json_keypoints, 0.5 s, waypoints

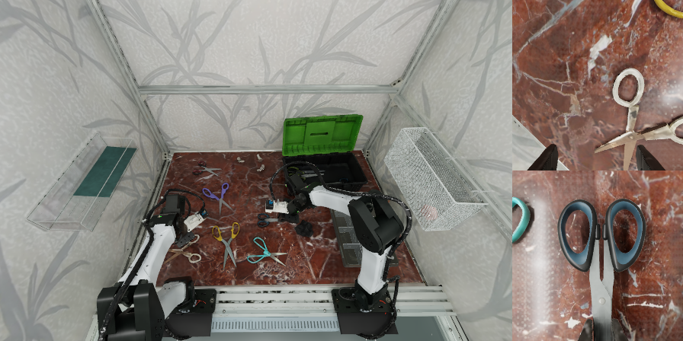R 302 -41 38, -2 47 -88, 100 -3 -4, 12. L 220 350 89, 29 17 -94, -71 -62 -33, 56. Camera -111 52 879, 63 1 -77, 0 -100 -1
{"right": {"points": [304.2, -97.4, 143.4, 285.8, -40.0, 38.4, 318.0, -41.1, 37.1]}, "left": {"points": [185.6, 329.2, 201.7, 193.2, 326.0, 76.1, 247.2, 373.2, 101.2]}}

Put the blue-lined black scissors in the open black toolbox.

{"right": {"points": [355.9, -146.5, 264.6, 367.3, -111.6, 149.9, 380.4, -126.6, 148.4]}, "left": {"points": [185.6, 329.2, 201.7, 192.9, 325.8, 76.0, 247.5, 373.5, 101.3]}}
